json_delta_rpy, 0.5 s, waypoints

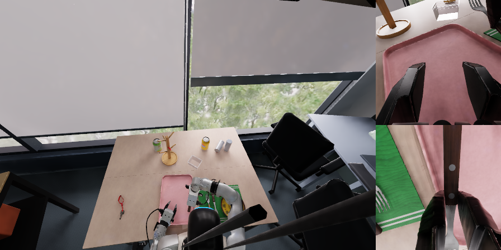R 260 36 71, -7 11 -99, 18 98 10, 13. L 203 149 76, 93 -29 -21, -33 -93 -17, 37. Camera -44 72 1007, 70 1 -71, 5 -100 3

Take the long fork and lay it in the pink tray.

{"right": {"position": {"x": 28.1, "y": 32.9, "z": 15.6}, "rotation": {"roll": 4.6, "pitch": -5.7, "yaw": -11.2}, "grip": 0.00}, "left": {"position": {"x": 2.5, "y": -12.9, "z": -0.8}, "rotation": {"roll": 3.3, "pitch": 0.2, "yaw": -4.4}, "grip": 0.44}}
